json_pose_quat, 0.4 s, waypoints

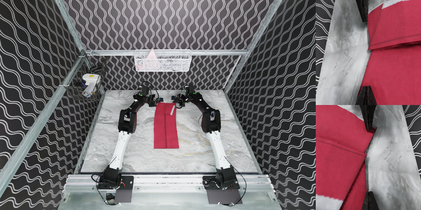R 604 -80 21, 31 69 -65, 91 -1 42, 0. L 606 50 21, 33 -72 -61, -86 4 -51, 0. Camera -120 58 895, 62 0 -78, 0 -100 0
{"right": {"position": [0.604, -0.080, 0.021], "rotation": [0.115, -0.588, -0.694, -0.400], "gripper": 0.000}, "left": {"position": [0.606, 0.050, 0.021], "rotation": [0.097, 0.545, -0.713, 0.429], "gripper": 0.000}}

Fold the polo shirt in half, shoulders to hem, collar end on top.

{"right": {"position": [0.603, -0.082, 0.016], "rotation": [0.112, -0.594, -0.694, -0.391]}, "left": {"position": [0.605, 0.054, 0.015], "rotation": [0.097, 0.558, -0.711, 0.416]}}
